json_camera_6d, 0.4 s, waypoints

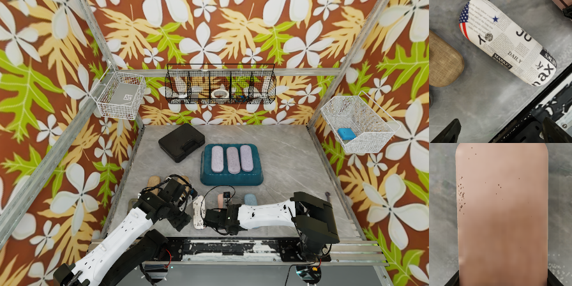R 55 345 807, -3 29 96, 100 -3 4, 67. L -138 304 741, 22 48 85, 69 54 -49, 79. Camera 864, -1 -64 -77
{"right": {"position": [0.055, 0.345, 0.807], "rotation": [-0.042, -0.958, 0.285, 0.999, -0.032, 0.039], "gripper": 0.067}, "left": {"position": [-0.138, 0.304, 0.741], "rotation": [0.693, -0.689, 0.211, 0.686, 0.540, -0.488], "gripper": 0.079}}

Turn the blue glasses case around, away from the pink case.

{"right": {"position": [0.060, 0.346, 0.808], "rotation": [-0.053, -0.959, 0.277, 0.999, -0.050, 0.018], "gripper": 0.051}, "left": {"position": [-0.139, 0.295, 0.742], "rotation": [0.673, -0.715, 0.188, 0.704, 0.541, -0.460], "gripper": 0.079}}
